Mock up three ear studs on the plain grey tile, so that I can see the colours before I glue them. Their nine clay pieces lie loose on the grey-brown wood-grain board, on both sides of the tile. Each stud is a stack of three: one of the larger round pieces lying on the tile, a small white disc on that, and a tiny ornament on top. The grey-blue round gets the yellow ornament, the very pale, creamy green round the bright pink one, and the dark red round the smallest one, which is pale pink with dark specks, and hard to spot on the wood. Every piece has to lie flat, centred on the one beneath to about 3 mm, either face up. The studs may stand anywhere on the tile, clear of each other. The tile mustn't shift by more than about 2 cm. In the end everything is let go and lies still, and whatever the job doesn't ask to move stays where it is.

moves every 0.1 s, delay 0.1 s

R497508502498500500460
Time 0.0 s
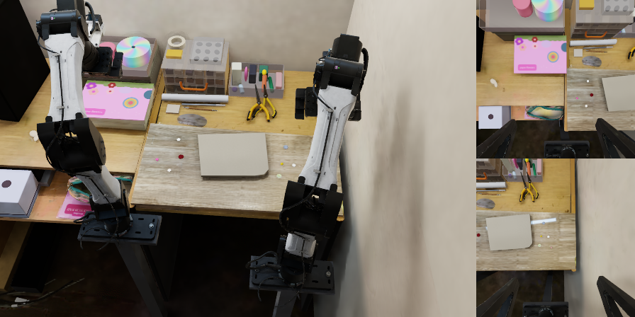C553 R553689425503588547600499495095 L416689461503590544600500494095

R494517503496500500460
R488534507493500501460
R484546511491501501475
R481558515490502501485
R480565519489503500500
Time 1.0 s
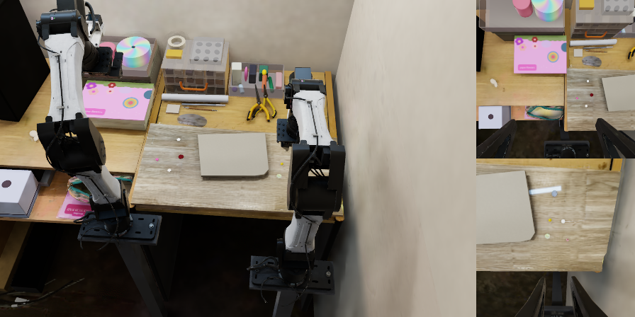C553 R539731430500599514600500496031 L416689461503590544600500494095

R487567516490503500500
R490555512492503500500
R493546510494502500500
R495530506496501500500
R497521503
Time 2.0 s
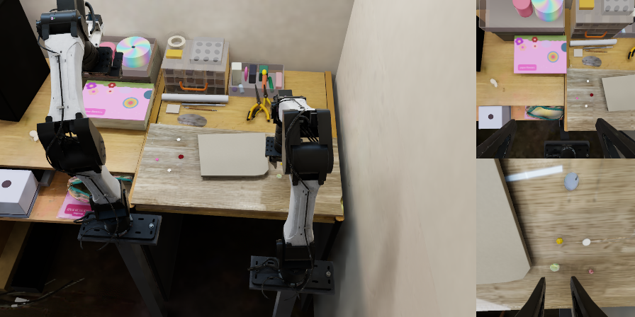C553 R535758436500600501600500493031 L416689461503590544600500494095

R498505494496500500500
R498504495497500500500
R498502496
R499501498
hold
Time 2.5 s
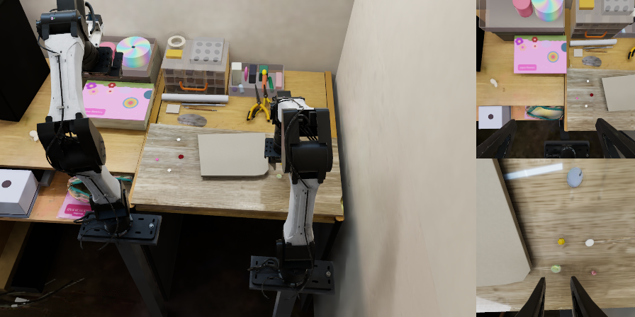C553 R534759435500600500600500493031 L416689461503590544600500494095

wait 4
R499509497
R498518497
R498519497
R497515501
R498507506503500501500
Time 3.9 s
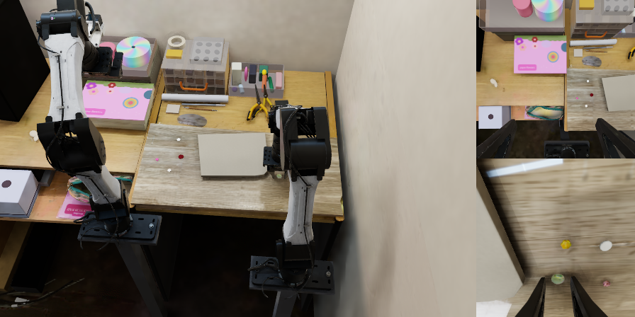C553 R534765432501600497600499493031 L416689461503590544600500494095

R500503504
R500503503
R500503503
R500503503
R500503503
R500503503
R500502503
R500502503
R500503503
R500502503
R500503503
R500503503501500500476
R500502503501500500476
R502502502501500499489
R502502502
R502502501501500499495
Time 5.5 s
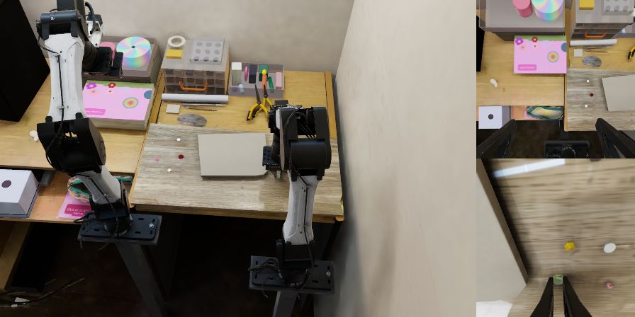C553 R533766433499600497600501493013 L416689461503590544600500494095

R502502501501500499495
R502490501
R502478501
R489464507
R476449513
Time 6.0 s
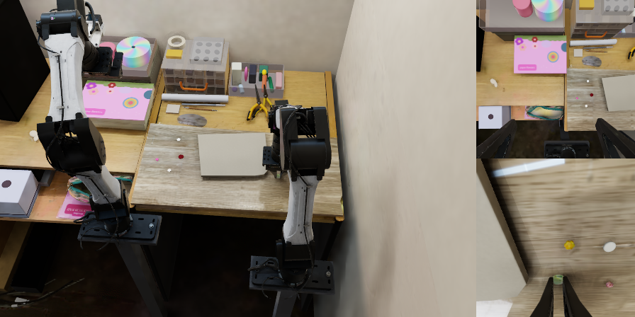C553 R533765432499600496600501493013 L416689461503590544600500494095

R452449524504500499490
R437457525
R433477521500502499504
R437498517497504499500
R455513511496506498500
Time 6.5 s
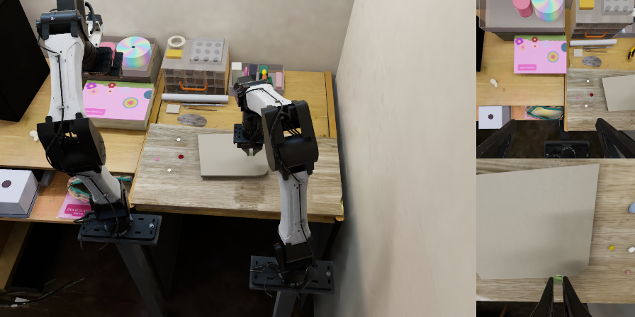C553 R510752443499600501600501498013 L416689461503590544600500494095

R468517509498506499490
R484513508500505499490
R491509509502504500504
R495504511504503501500
R495501510505502501500
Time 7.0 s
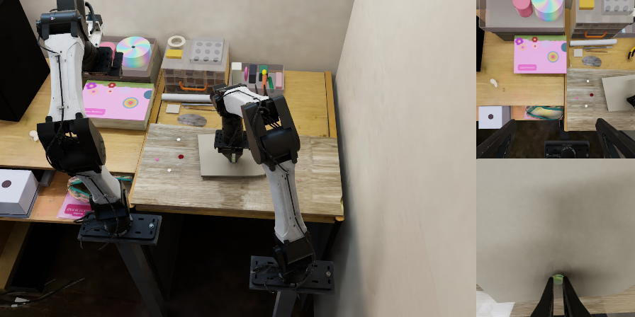C553 R500761444501600495600499494013 L416689461503590544600500494095

R496500508504501501490
R498501505
R499502503501500500504
R499502501
R500502501
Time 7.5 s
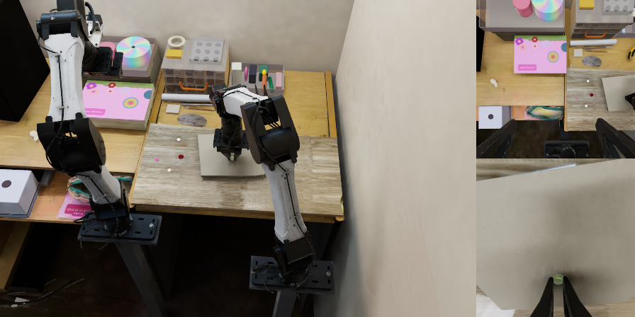C553 R499762446500600498600500493013 L416689461503590544600500494095

R500502501501500500490
hold
R500502499500500499504
hold
hold
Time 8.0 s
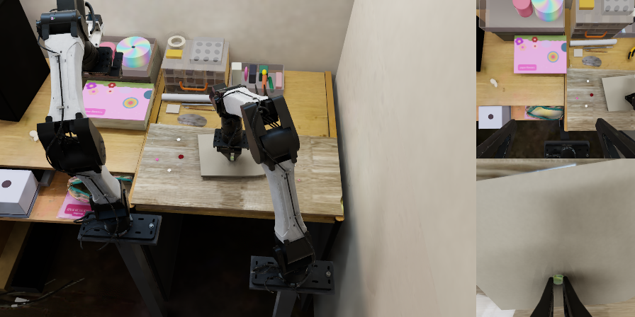C553 R499762446500600498600500493013 L416689461503590544600500494095

R500502499500500499490
hold
R500501499500500500504
R500502499
hold
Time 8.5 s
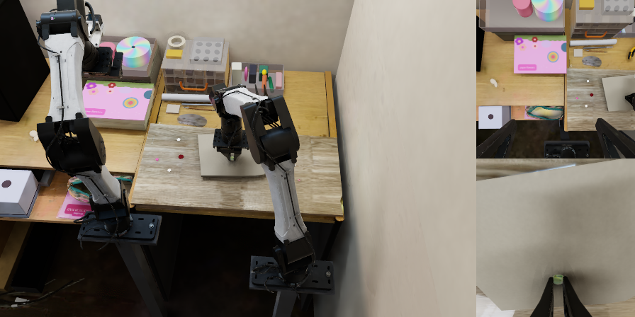C553 R499762446500600498600500493013 L416689461503590544600500494095

R500501499500500500490
hold
R500500499500500500516
R500499499500500500516
R500496499500500500513
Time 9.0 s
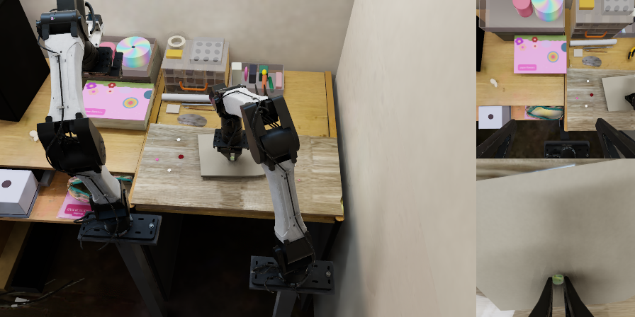C553 R500762446502600498600498493021 L416689461503590544600500494095

R497493500
R497485500
R497477500
R510470507
R523464513
R542464521502499502500
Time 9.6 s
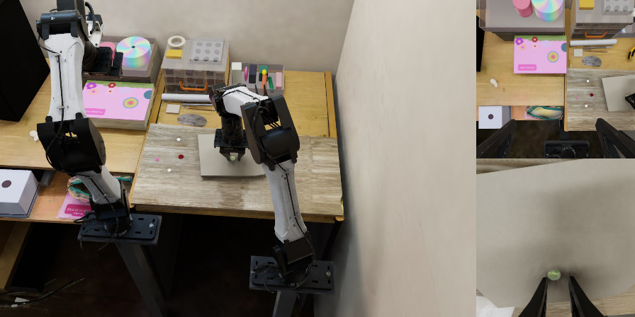C553 R501760445502600497600497493027 L416689461503590544600500494095

R559467525502499502500
R567474526503498502500
R566480526503496502500
R560490524502494501500
R555499524502493501500
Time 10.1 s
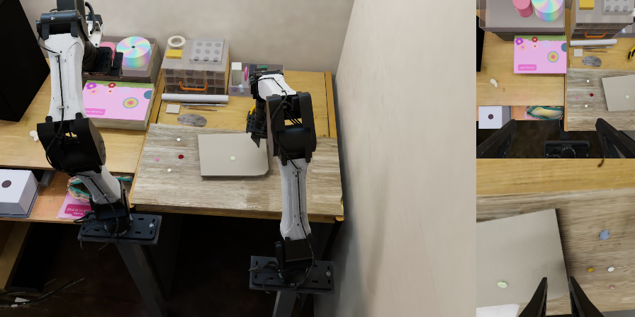C553 R525755454501600497599499488027 L416689461503590544600500494095

R541511518501493501500
R529516513501494501500
R515511512503495501500
R507506511504495501500
R503500508503496500500
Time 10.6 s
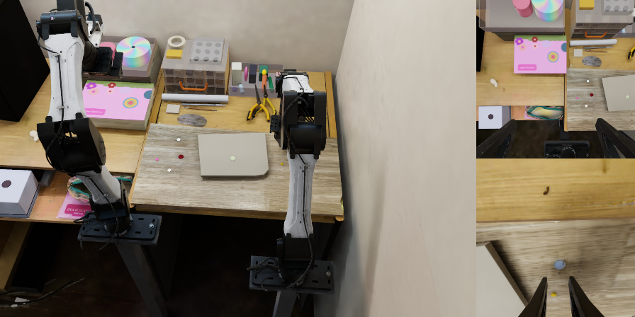C553 R540762459501600496600499490027 L416689461503590544600500494095

R502498506502497500500
R502497504
R502495504
R502495504
R502495503
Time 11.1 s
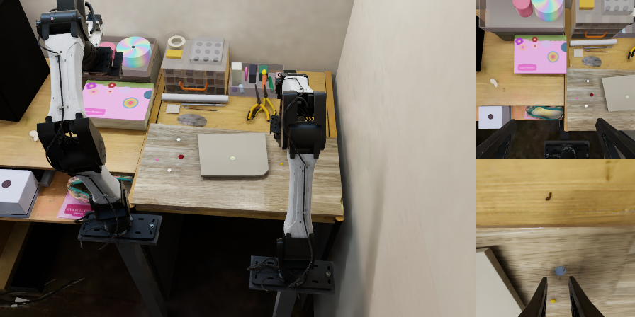C553 R540763460501600497600499492027 L416689461503590544600500494095

R502495503
R501495503
R500495503
R501495503
R501496502
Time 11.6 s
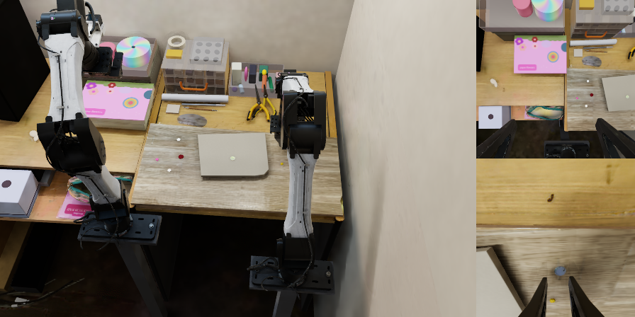C553 R540762460501600498600499494027 L416689461503590544600500494095

R501498500
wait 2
R502504499
R503508500
R503511500
R502513499
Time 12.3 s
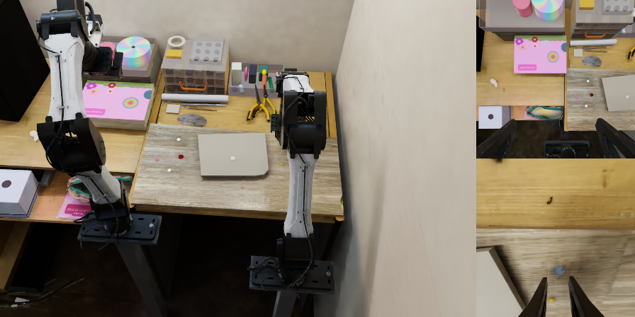C553 R540762461501600498600499494027 L416689461503590544600500494095

R501515498
R500515497
R500513497
R500511497
R500510497
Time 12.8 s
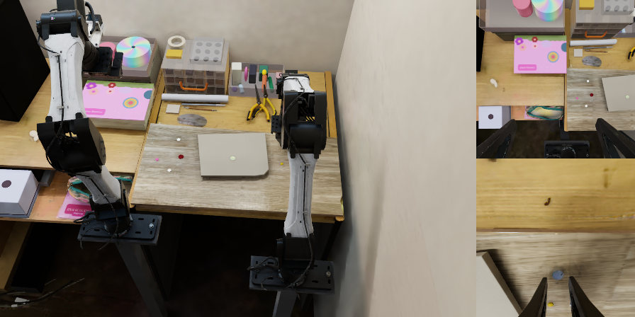C553 R540763461501600499600499494027 L416689461503590544600500494095

R500509497
R500510496
R500508497
R500505498
hold
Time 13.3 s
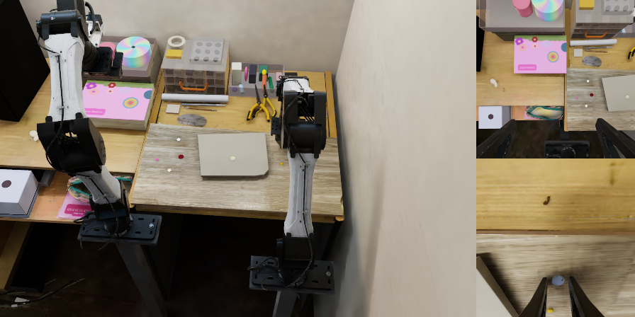C553 R540766461501600498600499494027 L416689461503590544600500494095

hold
R500501499500500500480
R500501499499500500480
R500501498499500500490
hold
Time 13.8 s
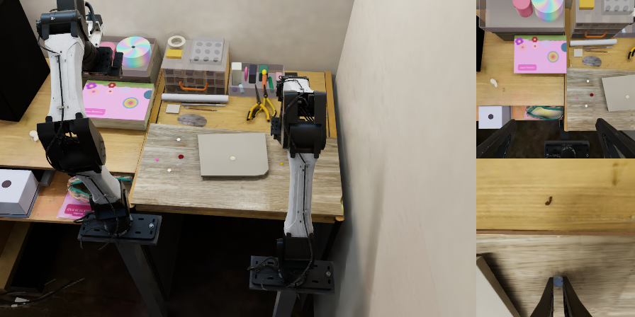C553 R540766461500600498600500494013 L416689461503590544600500494095

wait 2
R501489500
R501477500
R489462494
R476449491
R455450482
R436450476504501501490
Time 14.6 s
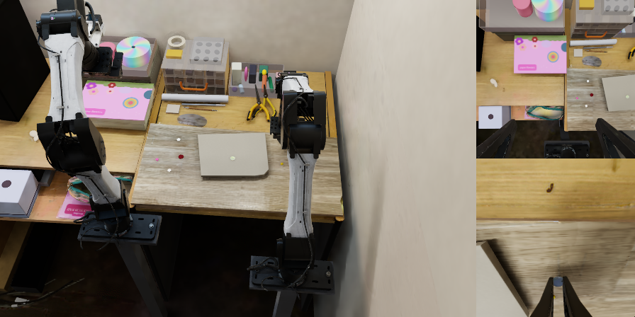C553 R538761458501600494600499494013 L416689461503590544600500494095

R429467472505502501490
R433485468503504501504
R451503476502505501500
R464511487503506502500
R479508499505506503490
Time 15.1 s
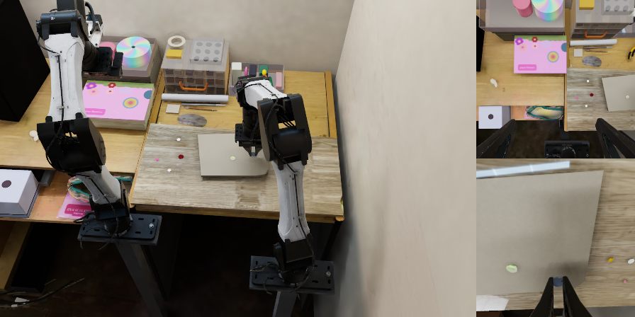C553 R513757445503600494600497499013 L416689461503590544600500494095

R487506505506506503490
R491503507506504503504
R493502506505503502500
R494500505504502502500
R494500503502502502490
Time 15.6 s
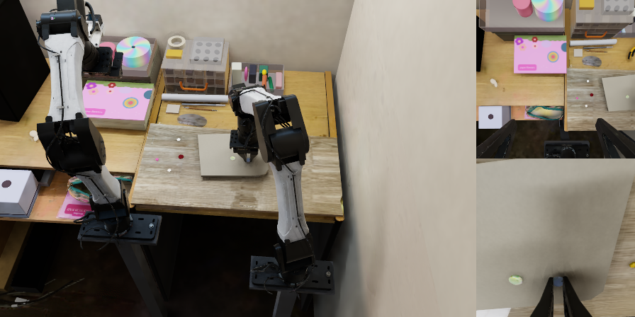C553 R511762445502600496600498495013 L416689461503590544600500494095

R494500503502502502490
R494500503502502502504
R494500503502502502500
R494500503502501502500
R494500503502501502490
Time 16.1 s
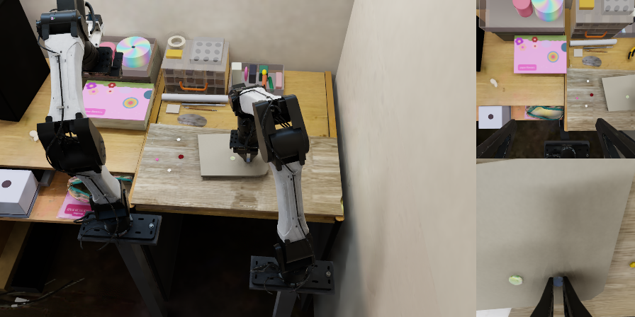C553 R511762445502600496600498494013 L416689461503590544600500494095

R495500503502501502490
R495500503502501502504
R495500503
R495500503
R495500503502500501490
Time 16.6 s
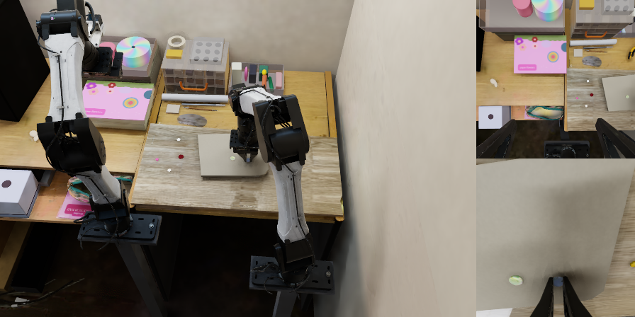C553 R511762445502600496600498493013 L416689461503590544600500494095

R495500503
R495500503502500501504
R495500503
R495500503
R495500503502500501490
